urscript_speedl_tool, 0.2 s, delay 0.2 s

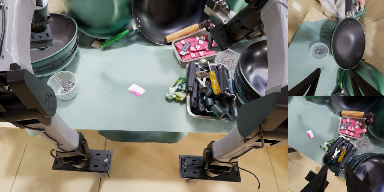R 226 422 436, -18 91 37, 86 -4 51, 42. L -345 419 458, -45 86 24, -34 -42 84, 71. Camera 711, -1 86 50, 100 1 0

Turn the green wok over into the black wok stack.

speedl(in_tool([0.000, 0.000, 0.000, 0.00, 0.00, 0.00]), a=5) # right
rq_move(139) # right
speedl(in_tool([0.000, 0.001, 0.000, 0.00, 0.00, 0.00]), a=5) # left
rq_move(57) # left
